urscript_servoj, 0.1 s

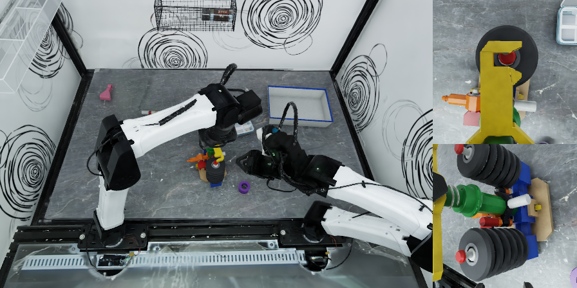R joints 51 47 32 -25 -2 58, 173 -87 170, 47 61 -64, 8 -74 -66, 29. L joints -60 112 108 -82 -20 -75, 243 0 194, 33 11 -94, 29 -96 -1, 45. Camera -196 20 860, 53 -4 -85, -3 -100 3
servoj([0.8829, 0.8157, 0.5576, -0.4393, -0.0382, 1.0079]) # right
rq_move(176) # right
servoj([-1.0543, 1.9507, 1.8836, -1.4246, -0.3569, -1.3145]) # left
rq_move(132) # left

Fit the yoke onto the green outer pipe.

servoj([-1.0527, 1.9736, 1.8805, -1.4317, -0.3672, -1.4340]) # left
rq_move(163) # left
